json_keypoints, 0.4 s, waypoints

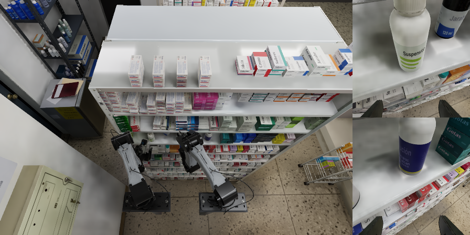R 361 -125 35, 71 -53 -47, -54 -83 12, 65. L 366 238 38, 80 -27 -54, -32 -95 0, 64. Camera -89 45 1226, 51 0 -86, 0 -100 1
{"right": {"points": [276.4, -61.5, 91.3, 384.2, -89.2, 29.5, 338.4, -159.9, 39.6]}, "left": {"points": [270.7, 270.7, 103.4, 352.4, 197.9, 38.5, 379.8, 277.8, 38.3]}}

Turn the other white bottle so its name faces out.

{"right": {"points": [283.9, -38.4, 81.9, 395.1, -83.2, 39.7, 338.6, -145.4, 40.4]}, "left": {"points": [270.6, 270.5, 103.4, 352.5, 198.2, 38.3, 379.5, 277.7, 38.2]}}
